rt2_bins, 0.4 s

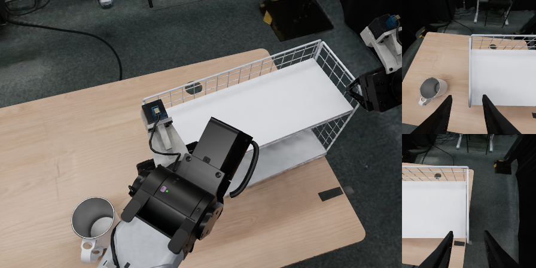R 367 -373 257, 64 9 -77, 13 -99 -1, 53. L 320 23 255, 70 10 -71, 13 -99 -1, 53. Camera 54 43 785, 49 -15 -86, -29 -96 0

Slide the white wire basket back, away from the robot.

0 134 128 122 128 128 129 114 134 128 122 128 128 128 115
